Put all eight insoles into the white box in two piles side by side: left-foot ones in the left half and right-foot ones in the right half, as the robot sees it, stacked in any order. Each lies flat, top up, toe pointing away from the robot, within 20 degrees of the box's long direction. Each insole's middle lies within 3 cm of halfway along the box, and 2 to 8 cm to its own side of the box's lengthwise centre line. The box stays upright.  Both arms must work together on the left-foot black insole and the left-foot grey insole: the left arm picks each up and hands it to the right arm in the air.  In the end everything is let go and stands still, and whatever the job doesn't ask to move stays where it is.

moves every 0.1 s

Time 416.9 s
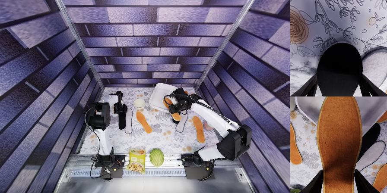C551 R557662344489595531597502526059 L445701356505600501599495516076

R502481593512539505500 L492510495498500505500
R504482592512540504500 L492510495498501505500
R505484589511540504500 L492510495498501505500
R507495578509537502500 L492510495498500505500
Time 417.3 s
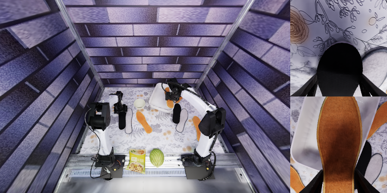C551 R555661374500591541599504490059 L445701356505600501599495516076

R510506567506534501500 L492510495498500505500
R512520547502527500500 L492510495498501505500
R512529534501522499500 L492510495498501505500
R511533517499515498500 L492510495498501505500
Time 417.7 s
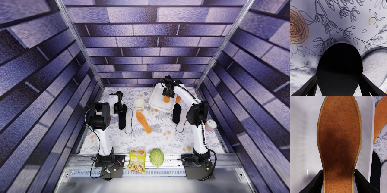C551 R556670388510591540594504467059 L445701356505600501599495516076

R508531513500510498500 L492510495498500505500
R506529511502506499500 L492510495498500505500
R505533511502504499500 L492510495498501505500
R504536511502503499500 L492510495498501505500
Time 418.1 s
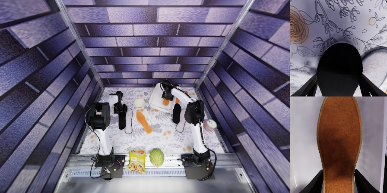C551 R557684388515593533592499461059 L445701356505600501599495516076

R503536513502502500500 L492510495498501505500
R503529513503502500500 L492510495498500505500
R503521513504502500500 L492510495498501505500
R503514513505502501500 L492510495498501505500
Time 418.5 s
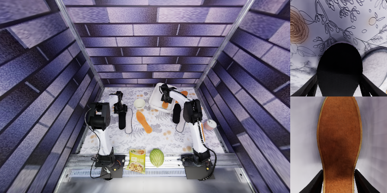C551 R557695388516594531592498461059 L445701356505600501599495516076

R503511513505502501500 L492510495498500505500
R503507512505502500500 L492510495498500505500
R503503511504502500500 L492510495498500505500
R504500510504502500500 L492510495498501505500
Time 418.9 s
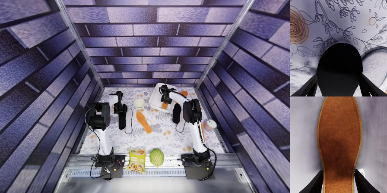C551 R557698389515593533592499461059 L445701356505600501599495516076

R504498509504502500500 L492510495498501505500
R504498508503502500500 L492510495498501505500
R504497508503502500500 L492510495498501505500
R504497508503502500500 L492510495498500505500
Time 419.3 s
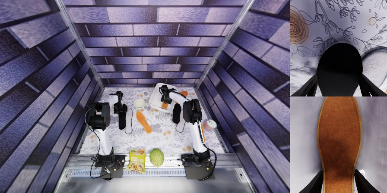C551 R558698390515593534592499460059 L445701356505600501599495516076

R503497507 L492510495498500505500
R501497505 L492510495498501505500
R499497504 L492510495498501505500
R498497503 L492510495498501505500
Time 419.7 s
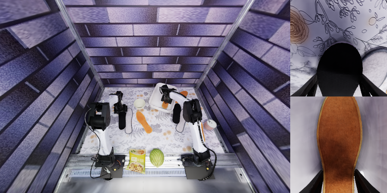C551 R558698391516593534591500459059 L445701356505600501599495516076

R498497502 L492510495498500505500
L492510495498501505500
L492510495498501505500
L492510495498501505500
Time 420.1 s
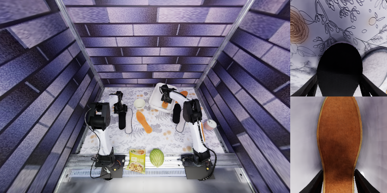C551 R558697391516592535591500459059 L445701356505600501599495516076

R499501499500499500516 L492490495498501505500
R499503499500499500516 L492471495498500505500
R494485496499499500510 L500445498499497505500
R489467491 L510420500500493503500
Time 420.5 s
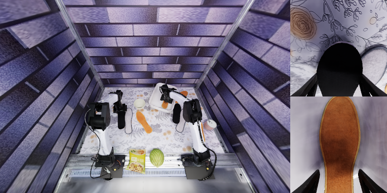C551 R558696392515592536591501459074 L444695356501600499598499518076

R486441489501500500500 L535420506502480501500
R485423486502500500500 L558429504501469499500
R485412479504496501521 L572455500500462497500
R487403475506493502521 L572477499498457497500
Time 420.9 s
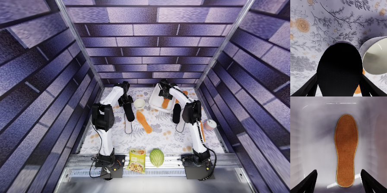C551 R553680392514591539591503459083 L459677362502600506593496536076

R475419457505482501511 L554496498496460497500
R460438444504470499500 L540500499496465498500
R444465431502460497500 L520494498498476498500
R433483431501454498500 L508488499500485499500
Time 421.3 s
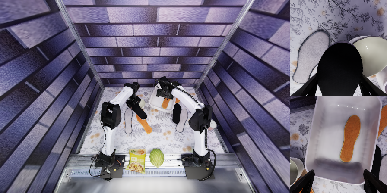C551 R541659375504589546599503485094 L476679363502600503576497565076

R431492436502453499500 L501486498501492499500
R432492440503453501500 L501487498501496499500
R433490440504453502500 L501488498
R433487439505452503500 L501488498
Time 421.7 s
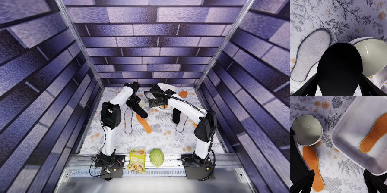C551 R521661355486590542595500531094 L476679363502600502572497569076

R437493440505454503500 L501488498
R441501442505456503500 L501490499
R458511459504467503500 L501492499
R473516474503478504500 L501493499
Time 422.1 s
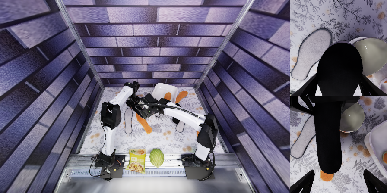C551 R505664339472589536578499563094 L476678362502600502572497569076

R486507488502487505500 L501493500
R492496495502493505500 L500493500
R492488497503494506500 L500494500
R494489496502495505500 L500497500
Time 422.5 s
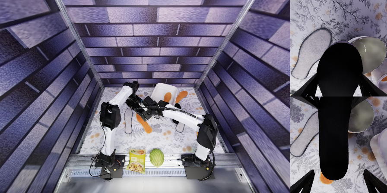C551 R502669337469589535573498569094 L476676362502600504572496569076

R496490495501496504500
R497491493500496504500 L501502500
R498492494500497503500 L500503500
R499493496500498503500 L500503500
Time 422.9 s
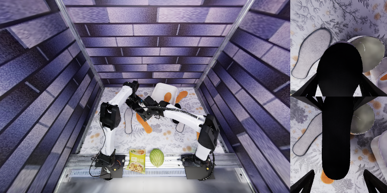C551 R502667337466587535571500570094 L476675362503600504572495569076

R499496498 L500503500
L500503500
R500502499 L500503500
L500503500
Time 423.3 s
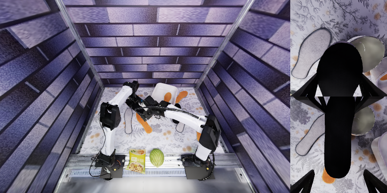C551 R502666336464587534570501571094 L476675362503600504572495569076

L500503500
L500503500
R496511503501503499500 L500503500
R491520506501505499500 L500502500
R488528510501506499500 L500502500
R485534511500506498500 L500502500
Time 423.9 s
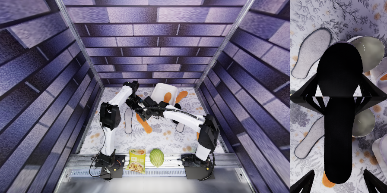C551 R499668337464586536572501570094 L476675362503600504572495569076

R488536511499505498500 L500502500
R490533511500504498500 L500502500
R493522508500503499495 L500502500
R495516506500502499495 L500502500
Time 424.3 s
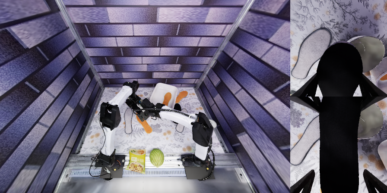C551 R497675340465586537573500568091 L476675362503600504572495569076

R498513504500502498495 L500502500
R499513503500502498495
R500513502499502498495
R500514502499502497495
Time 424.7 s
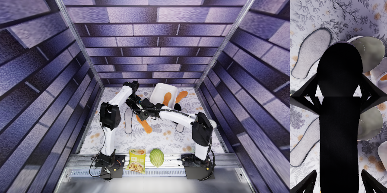C551 R496675340465586537573500568085 L476675362503600504572495569076

R501513501499502497495
R500508500499501498495
R500501500500501500495
R499498500500500500495
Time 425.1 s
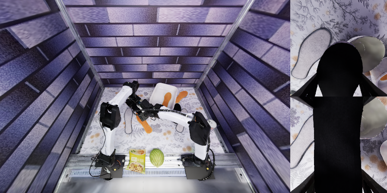C551 R497679340467587537574499567078 L476675362503600504572495569076

R499498500500500500495
R499498500500500500495
R499498500500500500495
R500498500500500500495
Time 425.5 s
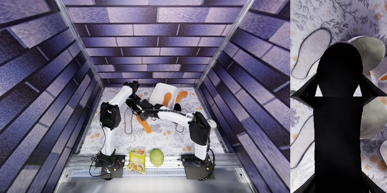C551 R497679340468587537574499567071 L476676362503600504572496569076

R500498500500500500495
R500498500500500500495
R500498500500500500495
R500498500500500500495
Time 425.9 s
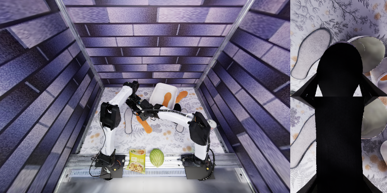C551 R496678340468587537574499567064 L476676362503600504572495569076

R500498501500500500495
R500499501500500501495
R500499501500500501495
R500499501501500501495
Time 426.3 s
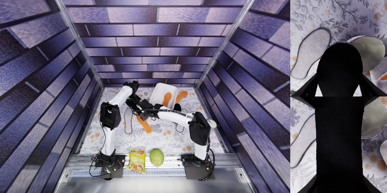C551 R497678340468587537574499567062 L476676362503600504572495569076

R499499501500500501507 L499500500500500501518
L499500500500500501518
L499500500500500501511
hold
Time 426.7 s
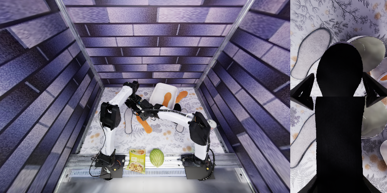C551 R497678340468587537574499567062 L476676362503600504572495569093

hold
hold
L493485505
L487470510
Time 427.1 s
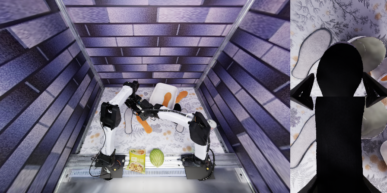C551 R496678340467587537574499567062 L476675363502600504572496569093

L483471486502501502500
L478481455504502505500
L483491451502502505495
L494482481508501501495
